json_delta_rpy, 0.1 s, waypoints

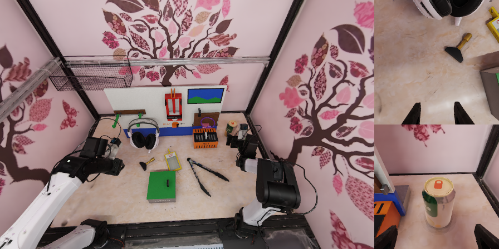R 445 -375 130, 96 -2 -28, -3 -100 -1, 91. L 259 244 172, 45 -12 -88, -26 -97 0, 38. Camera -73 -51 817, 66 -4 -75, -5 -100 1

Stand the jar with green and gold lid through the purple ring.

{"right": {"position": {"x": 11.4, "y": -4.5, "z": -13.7}, "rotation": {"roll": -0.3, "pitch": -0.9, "yaw": 3.0}, "grip": 0.99}, "left": {"position": {"x": -0.1, "y": 0.5, "z": 0.2}, "rotation": {"roll": 0.0, "pitch": 0.0, "yaw": 0.2}, "grip": 0.42}}
